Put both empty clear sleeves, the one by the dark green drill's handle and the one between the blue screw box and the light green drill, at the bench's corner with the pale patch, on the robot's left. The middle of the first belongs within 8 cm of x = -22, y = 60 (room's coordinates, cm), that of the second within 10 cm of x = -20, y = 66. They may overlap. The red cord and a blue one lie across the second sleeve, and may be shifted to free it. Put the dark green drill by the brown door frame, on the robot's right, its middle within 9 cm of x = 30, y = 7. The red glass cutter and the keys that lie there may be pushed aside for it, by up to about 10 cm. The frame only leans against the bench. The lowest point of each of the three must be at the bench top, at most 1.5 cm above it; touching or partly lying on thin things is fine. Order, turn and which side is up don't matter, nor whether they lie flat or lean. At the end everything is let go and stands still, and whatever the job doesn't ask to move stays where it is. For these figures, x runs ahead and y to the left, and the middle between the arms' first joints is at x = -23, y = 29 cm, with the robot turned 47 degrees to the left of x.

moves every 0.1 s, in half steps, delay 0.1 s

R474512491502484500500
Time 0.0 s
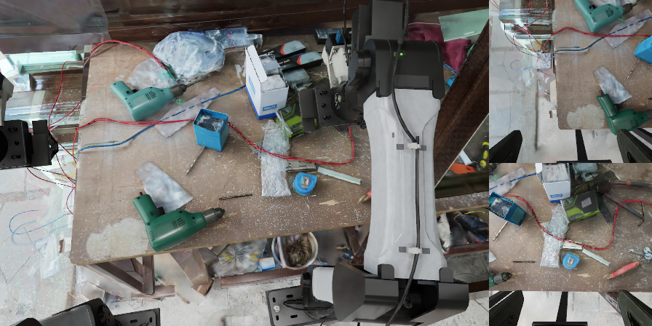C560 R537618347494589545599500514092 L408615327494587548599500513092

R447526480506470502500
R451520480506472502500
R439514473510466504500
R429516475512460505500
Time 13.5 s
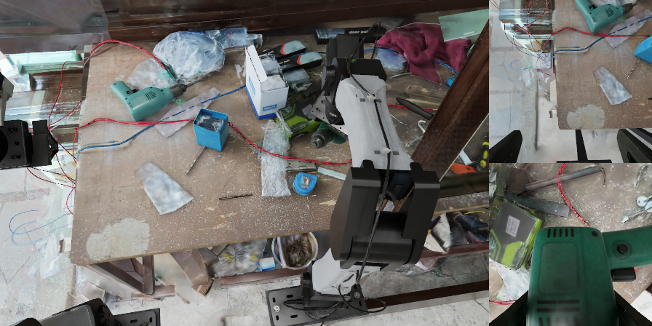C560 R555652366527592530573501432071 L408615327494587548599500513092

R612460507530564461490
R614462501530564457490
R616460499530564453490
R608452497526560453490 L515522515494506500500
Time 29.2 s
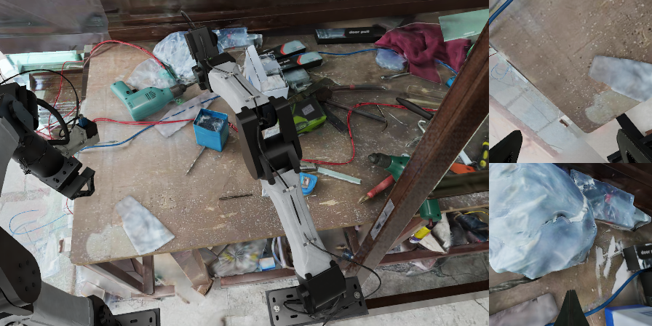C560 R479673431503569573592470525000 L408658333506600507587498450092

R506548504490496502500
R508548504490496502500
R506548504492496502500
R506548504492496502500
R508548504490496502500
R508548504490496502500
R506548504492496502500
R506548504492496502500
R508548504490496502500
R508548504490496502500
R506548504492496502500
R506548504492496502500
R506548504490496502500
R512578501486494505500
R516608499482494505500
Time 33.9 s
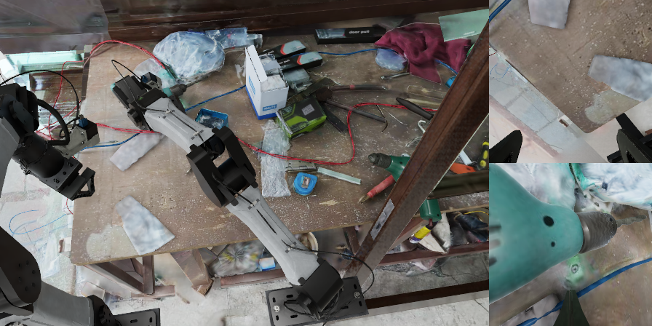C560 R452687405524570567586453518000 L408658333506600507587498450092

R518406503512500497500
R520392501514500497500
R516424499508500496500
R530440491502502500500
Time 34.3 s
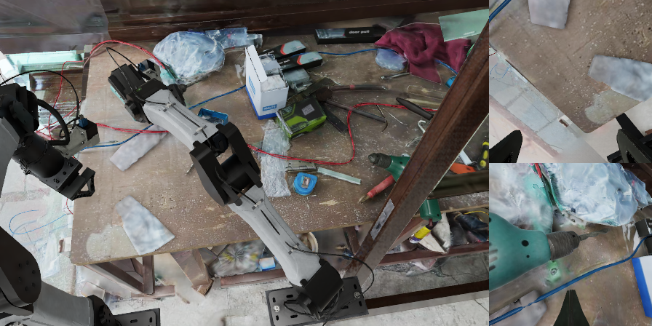C560 R454671406525564573587452513000 L408658333506600507587498450092

R537450484496502506500
R547434482497504512500
R534442491499504514500
R542450488493506522500
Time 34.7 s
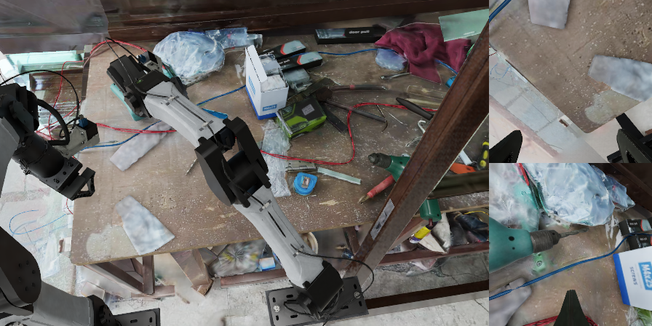C560 R458661403524564573588454512000 L408658333506600507587498450092

R559468479485510527500
R567478473481510531500
R567466473484510537514
R563460469484510539505
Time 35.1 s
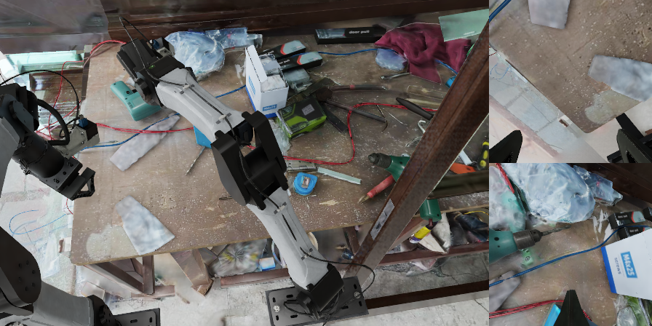C560 R467654399521570568593464509003 L408658333506600507587498450092

R559462467484510539500
R560470463482510535500
R562478459479512533507
R564482457479514533508
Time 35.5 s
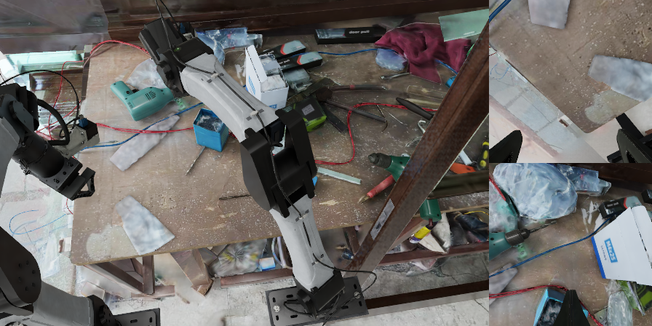C560 R478644394514576564598479503002 L408658333506600507587498450092

R543494470483510527506
R545494468485512523513 L511508526
R552498460483516521512 L520516551500504500500
R568496453481522521506 L529522573
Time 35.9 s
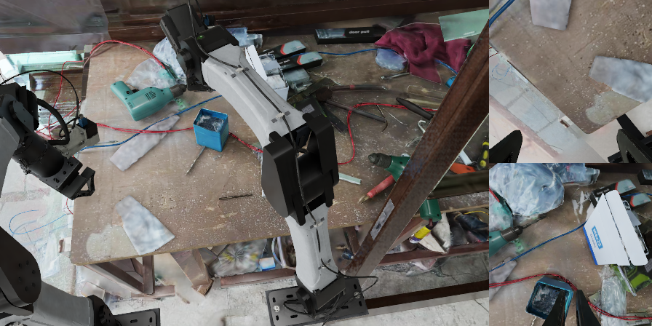C560 R486640389511581558599489496018 L408659334506600508586499449092

R551494468487518519500 L525518563
R551496466489520519517 L525516567500500500500
R556506457485522515517 L525514575502500500500
R568508449483528513509 L532520591504502500500
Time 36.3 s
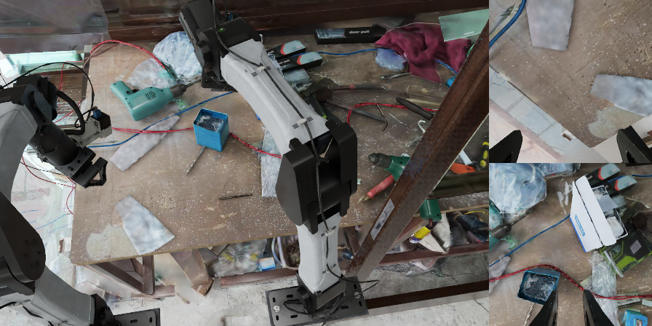C560 R496636383513584553599494485034 L412662344507600507585498447092

R572500453485532515518 L534528589500502500500
R570500453487532513518 L536530586
R564504455487530513509 L534530583500502500500
R545512466488522511500 L527524561
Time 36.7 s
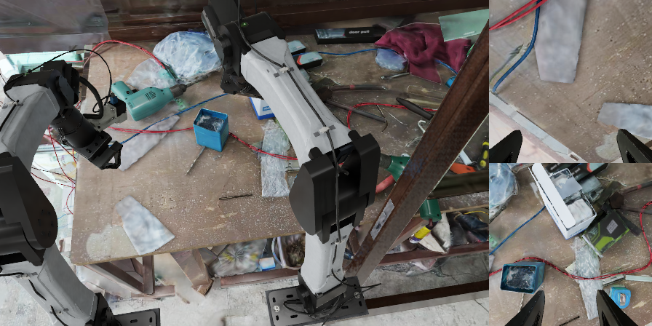C560 R508633376519587546595496469051 L417667357507600507583498445092

R535514472488520511518 L520528545498500502496
R533518473488518509518 L516532535
R533516473488516509509 L516538535498498504500
R529514475490514508500 L513536529496498504500
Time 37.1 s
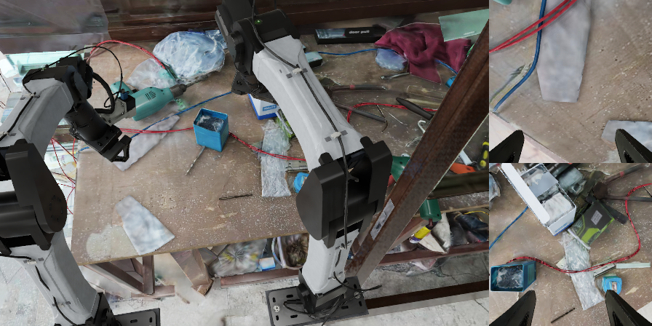C560 R513632373521588542592497460069 L419671361507600507583498444088

R525514477490512508500 L511530526496498506500
R521516481490510508500 L507524524496498506500
R519518481490510508500 L507522524
R517518481490508508500 L507522524
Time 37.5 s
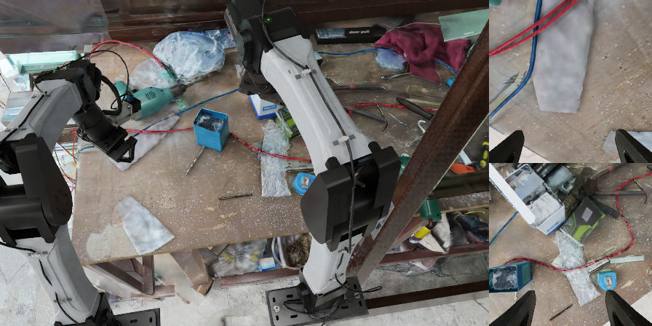C560 R517631371522589540590497456069 L420675363506600504583497444088

R517518481490508508500 L509524524
R515518483490506506500 L509522522
R511520485490504506500 L507518520
R505520488492504506500 L505512516
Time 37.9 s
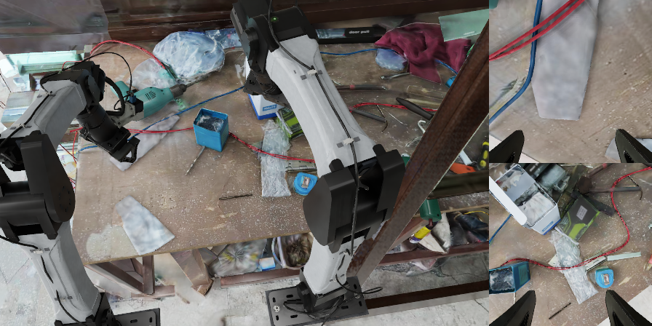C560 R518631369523589539588498453069 L421677364506600504583497445088

R504520490492502506500 L505510516
R504520490492502506500 L505510516
R504520490492502504500 L505510516
R504520490492502504500 L505510516
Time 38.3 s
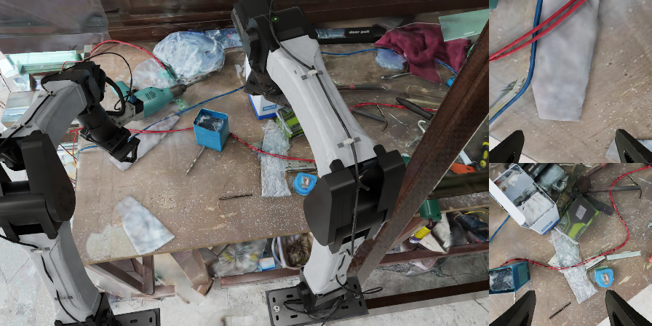C560 R519631369523589539588498452069 L421677364506600504583497445088

R504520490492502504500 L505510516
R504520490492500504500 L504508510
R504520490492500504500 L502504506
R504520490492500504500
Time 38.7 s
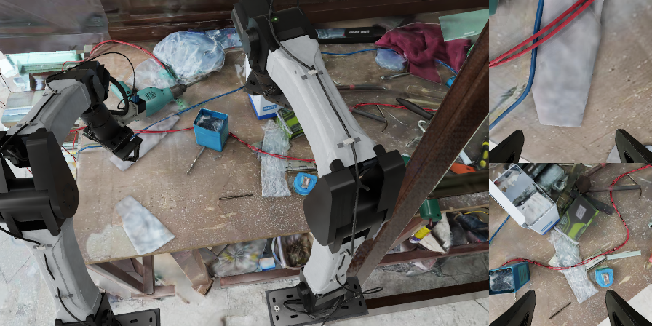C560 R519631369523589538588498452069 L421678366505600504583498445088

R504518490492500504500
R504518490492500504500
R502514494494500504500
R502514494494500504500
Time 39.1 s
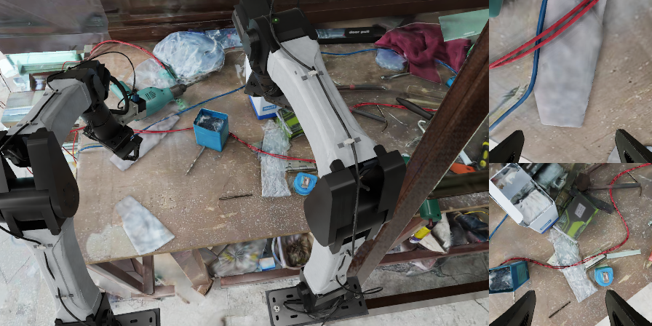C560 R519631369523590538588498452069 L421678366504600504584499445088

R502514494494500504500
R502514494494500504500
R504512494494500504500
R504512494494500504500
R502510496
R500508496
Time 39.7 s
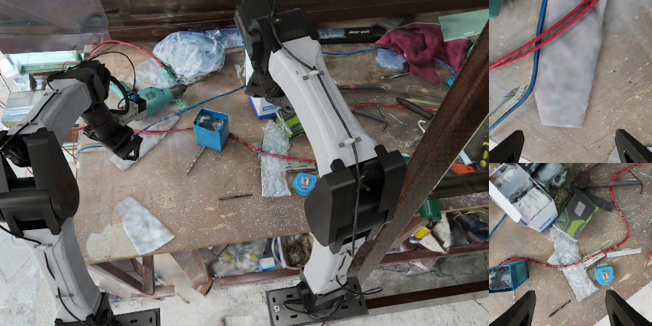C560 R519632368522591537587499452069 L421678366504600504584499445088

R500508496
R500508496
R500508496
R500508496
R502508496
R502506498
hold
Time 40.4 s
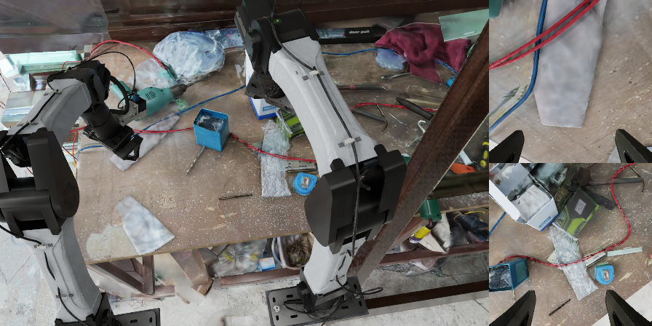C560 R519633368521591535587499452069 L421678366504600504584499445088

hold
hold
L481520485492508502500
L467538473486516505500
L467538473486516505500
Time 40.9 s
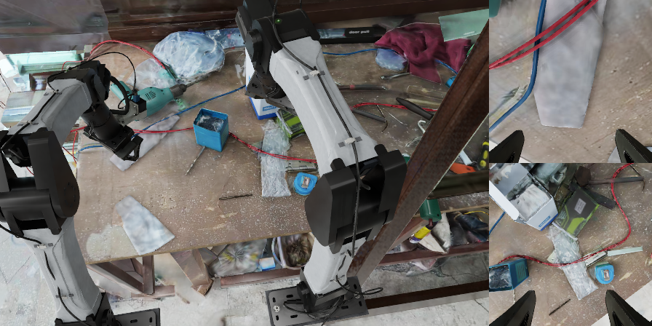C560 R519633368521591535588499452069 L421680366504600503582498443088

L473546475490512504500
L481550479492506502500
L485554479492502500500
L487552477492500500500
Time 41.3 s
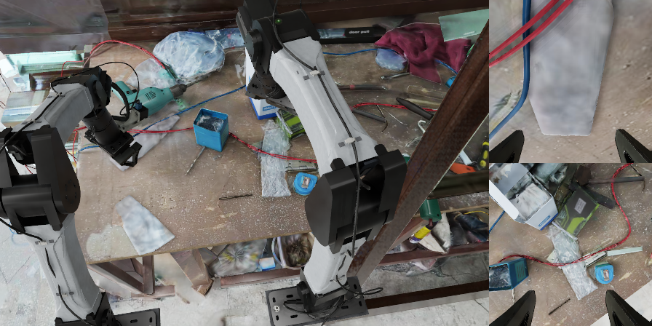C560 R519633368521591535588499452069 L419685365502600501579499439088

L487546477492500500500
L487538477492500500500
L489534474492500500500
L489532472490500500500
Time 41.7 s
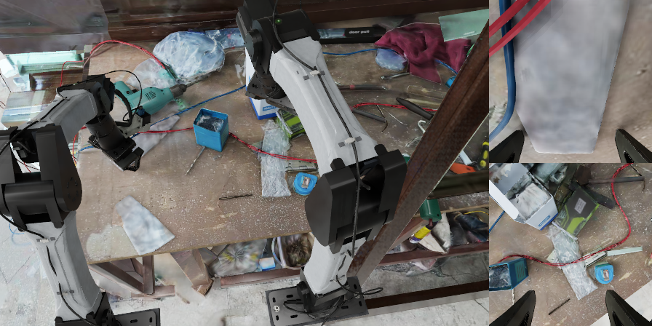C560 R519633368521591535588499452069 L419689365502600501579499439088

L489536466488500499500
L490542464486500499500
L490542462486500499500
L490542462486500499500
L490542462486500499500
L490542462486500499495
L490542462486500499495
L492542462484500499490
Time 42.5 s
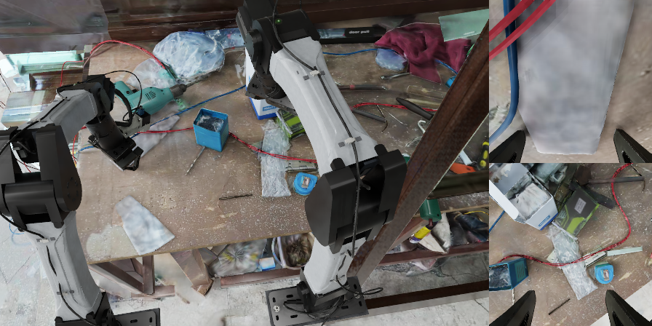C560 R519633368521591535588499452069 L419689366501600501579500438084

L492542460484498497490
L492542460484498497490
L492542462484498497490
L492542462484498497490
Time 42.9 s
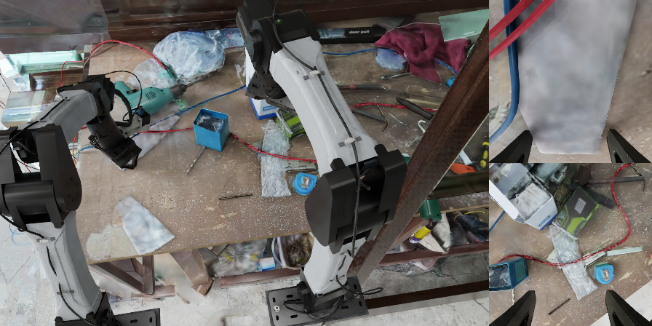C560 R519633368521591535588499452069 L419689366501600501579500438068

L494542462484498497490
L494542462484498497490
L492542462484498497490
L494542462484500497490
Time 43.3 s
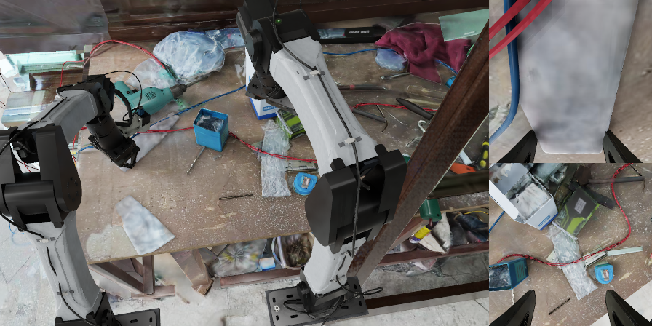C560 R519633368521591535588499452069 L419689366501600501579500438062

L494542462484500497490
L492542462484498497495
L494542462484498497495
L494542462484498497495
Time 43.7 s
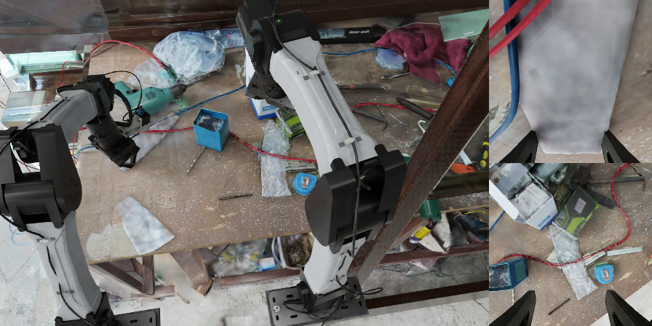C560 R519633368521591535588499452069 L419689366501600501579500438061

L494542462484498497505
L494542462484500497500
L494542462484500497500
L492542462484498497500
L494542462484498497500
L494542462484498497500
L492542462484498497500
L497514478496494492500
L502484492506490490500
L489480466508492490500
L473474439510492490500
L473474443506494492500
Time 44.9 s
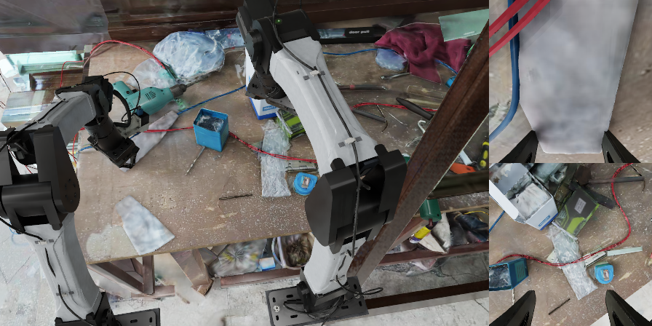C560 R519633368521591535588499452069 L418689362503600503581499441061

L469474441506498494500
L469478435508504496500
L471482431506504496500
L465480431506504498500
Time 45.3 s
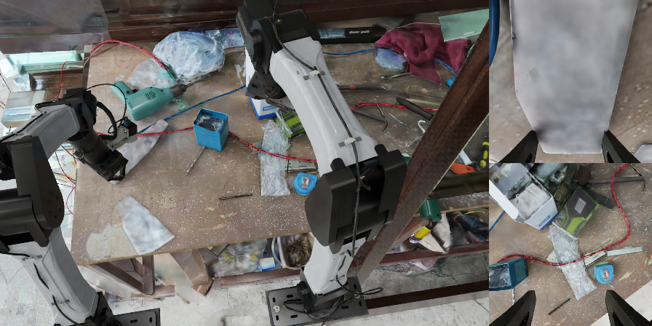C560 R519633368521591535588499452069 L412688353504600503582499442061

L465482427506504498500
L467484431506504498500
L465486429506504498500
L465488423508504498500
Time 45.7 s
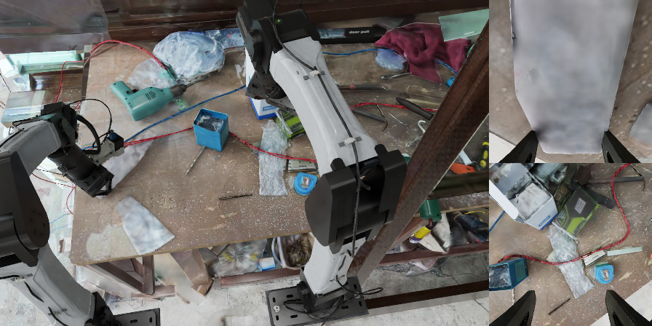C560 R519633368521591535588499452069 L406686343504600504581499442061

L469490427506504498500
L473498433506504498500
L477510439506506498500
L486510453504504496500
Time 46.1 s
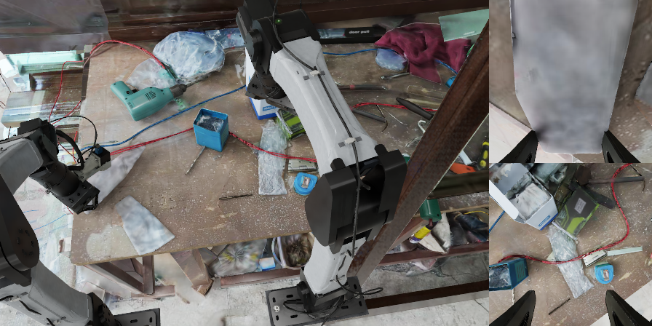C560 R519633368521591535588499452069 L401687333503600506582501442061

L497502470502504496500
L503494486504504498518
L504492490506502498518
L504492490506502498511
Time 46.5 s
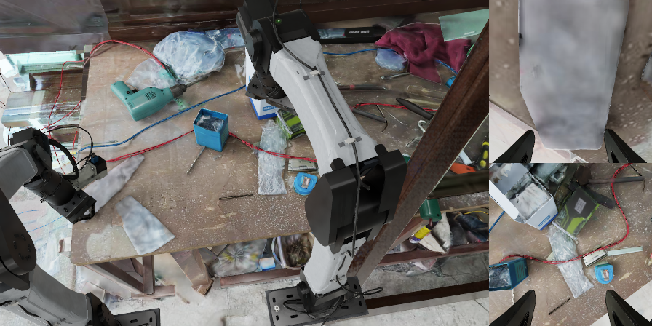C560 R519633368521591535588499452069 L399688330504600505581500441078

L505494488506502498500
L505494488
L505494488
L503462486
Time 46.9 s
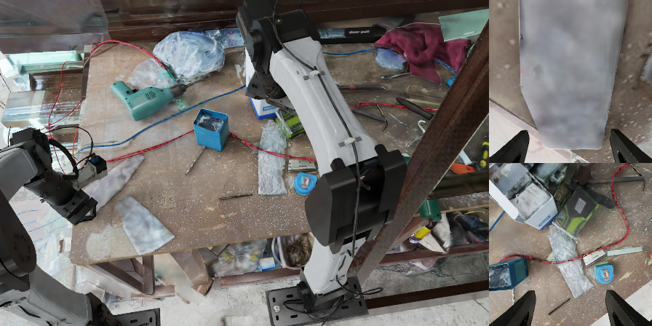C560 R519633368521591535588499452069 L399688330503600505580500440078

L501428484
L496400490506500498500
L486384507514500501500
L486386507514500501500
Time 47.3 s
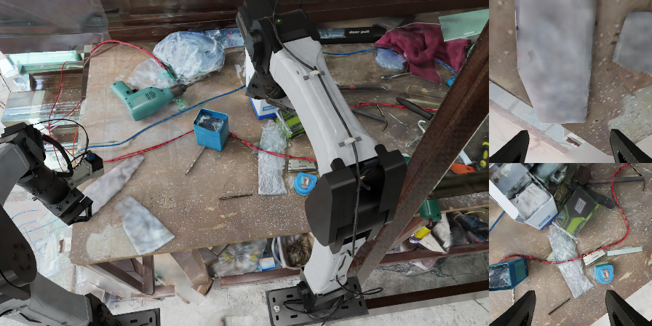C560 R519633368521591535588499452069 L400677328505600502580497440078

L490390500512500499500
L492424502512500499500
L494456504512500499500
L498480498508500500500
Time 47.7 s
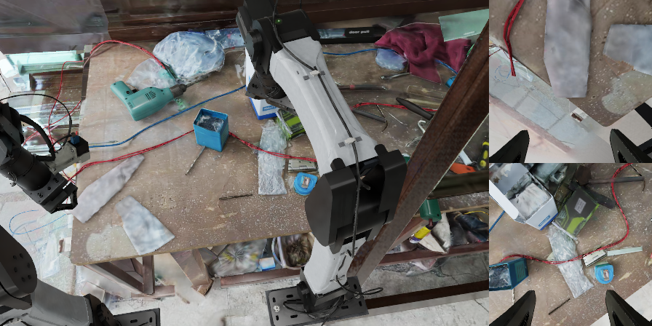C560 R519633368521591535588499452069 L398665329504600504580499440078

L500484496508500498500
L500484496508500498500
L500484496506500498500
L500484496506498498500
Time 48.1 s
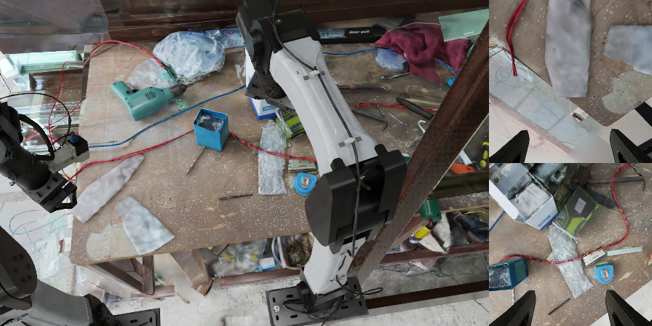C560 R519633368521591535588499452069 L399665329504600504580499440078

L500484496508498500500
L500486496508498500500
L500486494506500498500
L500486494506500498500
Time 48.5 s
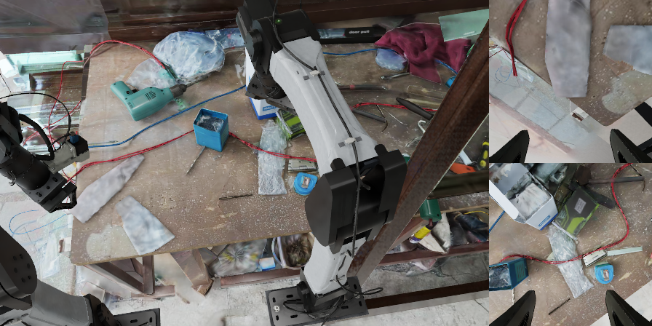C560 R519633368521591535588499452069 L399665329504600504580499440078

L500486494506498498500
L500486496506498498500
L500486494506498498500
L500486496508498498500
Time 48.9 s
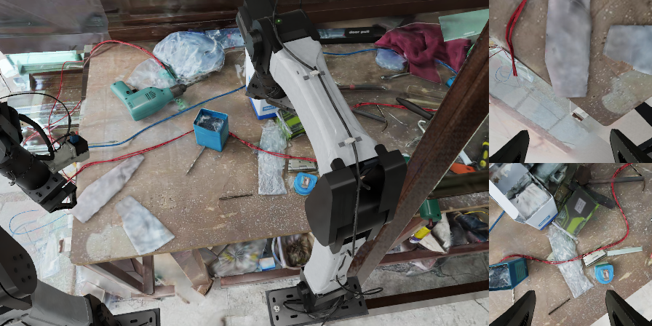C560 R519633368521591535588499452069 L399665329504600504580499440078

L500486496508498500500
L500486494506498498500
L500486494506498498500
L500486494506500498500
L500486494506498498500
L500486494506498498500
L500486496506498498500
L500486496506498498500
L500486496508498500500
L500486496508498500500
L500486494506500498500
L500486494506500498500
L500486494506498498500
L500486494506498498500
L500486494506498498500
L500486496506498498500
L500486496506498498500
L500486496508498500500
L500486496508498500500
L500486494506498498500
done
